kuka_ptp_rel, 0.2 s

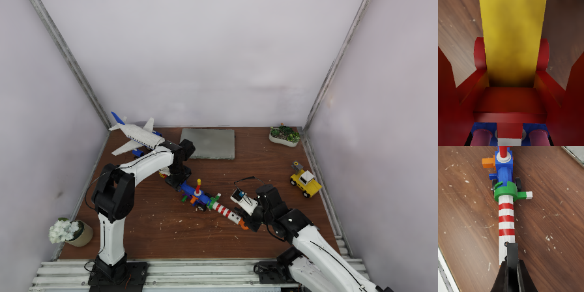R joints 30 45 32 -38 -17 -19, 180 -145 131, 38 55 -74, 82 -57 1, 11. L joints -31 118 93 -66 -1 -88, 335 110 61, 0 1 -100, 85 -53 -1, 52. Camera -120 -53 896, 63 -1 -78, -1 -100 1

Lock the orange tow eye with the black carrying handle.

R: PTP_REL {A1 -0.06, A2 0.10, A3 0.09, A4 -0.09, A5 -0.12, A6 0.09}
R: GRIP(0.0)
L: GRIP(37.8)
